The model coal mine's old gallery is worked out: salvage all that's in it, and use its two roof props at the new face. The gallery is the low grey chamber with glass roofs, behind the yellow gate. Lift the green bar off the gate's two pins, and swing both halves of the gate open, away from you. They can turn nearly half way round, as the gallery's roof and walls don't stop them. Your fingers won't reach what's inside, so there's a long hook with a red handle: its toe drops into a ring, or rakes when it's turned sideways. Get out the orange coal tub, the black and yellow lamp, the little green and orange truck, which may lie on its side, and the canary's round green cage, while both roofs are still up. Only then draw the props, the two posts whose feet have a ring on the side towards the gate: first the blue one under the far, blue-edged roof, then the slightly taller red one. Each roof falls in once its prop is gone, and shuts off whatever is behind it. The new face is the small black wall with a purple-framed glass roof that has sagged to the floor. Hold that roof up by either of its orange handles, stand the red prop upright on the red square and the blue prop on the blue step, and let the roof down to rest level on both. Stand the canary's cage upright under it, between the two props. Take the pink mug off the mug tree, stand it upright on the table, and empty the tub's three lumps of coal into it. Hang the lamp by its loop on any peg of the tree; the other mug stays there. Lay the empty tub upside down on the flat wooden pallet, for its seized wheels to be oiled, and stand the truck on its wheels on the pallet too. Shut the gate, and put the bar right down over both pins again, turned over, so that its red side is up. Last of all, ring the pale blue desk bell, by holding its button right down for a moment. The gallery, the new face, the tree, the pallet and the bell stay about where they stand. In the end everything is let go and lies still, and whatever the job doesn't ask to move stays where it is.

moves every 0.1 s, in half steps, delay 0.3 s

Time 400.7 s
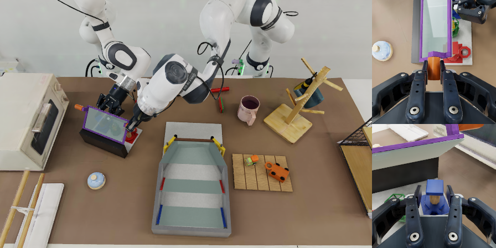C555 R412706394444551435424500565050e396581492 L451685372448585506538517591021e557616463

R498496502
R498496504
R500496504
R500498504
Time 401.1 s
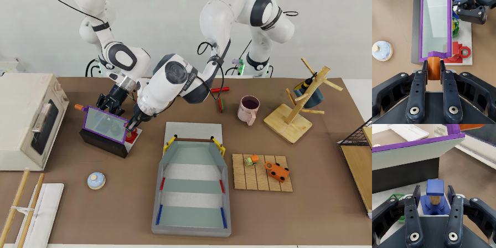C555 R412706394444550434424501565050e396581492 L451685372448585506538517591021e557616463

R500498504
R500498504
R500498504
R508488514
R516478524
R526462536508498494500
R530446550518496486500
R522438554530492478500
R512434552540488470500
R504434550544486466500
